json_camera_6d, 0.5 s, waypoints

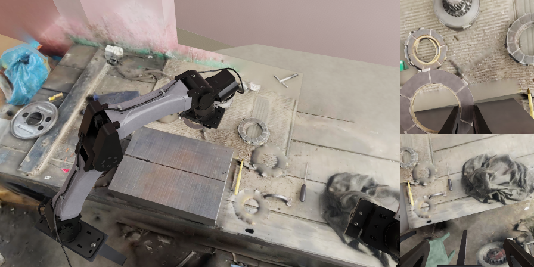R 338 175 525, 21 9 97, 89 40 -23, 92. L 23 -43 888, 10 22 97, 89 42 -19, 18. Camera 861, 0 -52 -85
{"right": {"position": [0.338, 0.175, 0.525], "rotation": [0.412, -0.911, 0.001, 0.888, 0.401, -0.227], "gripper": 0.092}, "left": {"position": [0.023, -0.043, 0.888], "rotation": [0.446, -0.881, 0.155, 0.889, 0.417, -0.187], "gripper": 0.018}}

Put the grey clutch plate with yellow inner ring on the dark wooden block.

{"right": {"position": [0.338, 0.175, 0.525], "rotation": [0.411, -0.912, 0.000, 0.888, 0.401, -0.226], "gripper": 0.092}, "left": {"position": [0.030, 0.072, 0.790], "rotation": [0.533, -0.846, 0.039, 0.819, 0.503, -0.277], "gripper": 0.000}}
